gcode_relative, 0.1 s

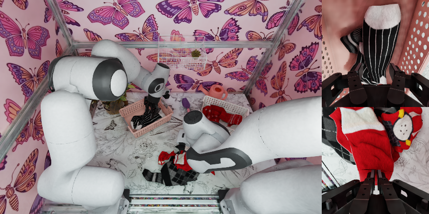R 198 -134 105, -4 -26 -97, 96 -28 4, 4. L 486 139 84, -20 26 -94, -79 -61 0, 50. Camera -136 61 890, 64 1 -77, 1 -100 0

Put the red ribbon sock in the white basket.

T1 G91 G1 X1.5 Y-0.2 Z10.0 A0.0 B0.0 C0.0 S0.0
T2 G91 G1 X-0.4 Y0.1 Z2.7 A0.0 B0.0 C0.0 S49.6
